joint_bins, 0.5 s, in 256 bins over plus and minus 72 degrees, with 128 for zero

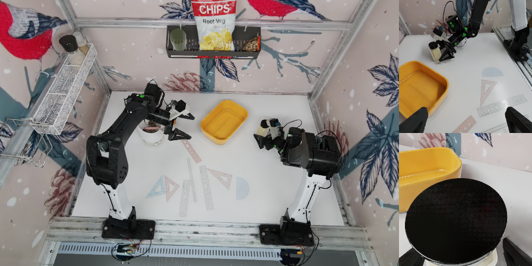R joints -8 119 44 47 -38 -17, 464 -267 35, 78 51 -37, 54 -84 -3, 89. L joints -12 105 91 -61 65 74, 341 77 240, -9 -91 -41, -100 9 1, 88. Camera -173 17 969, 55 2 -83, 3 -100 -1

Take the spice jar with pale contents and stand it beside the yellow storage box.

116 96 119 102 118 121 255 128 128 128 128 128 128 255
